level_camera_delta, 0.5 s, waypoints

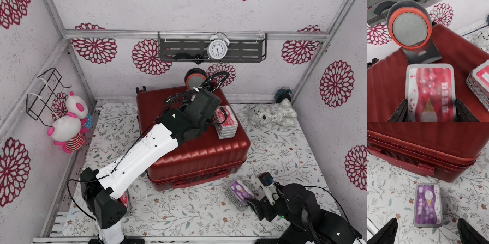R 262 720 270, -47 62 62, 79 0 61, 80. L 52 540 498, 10 55 83, 93 25 -28, 59. Camera 879, 1 77 64, 100 -1 0

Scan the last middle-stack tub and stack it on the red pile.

R500500500500500500501 L504442509558531517489
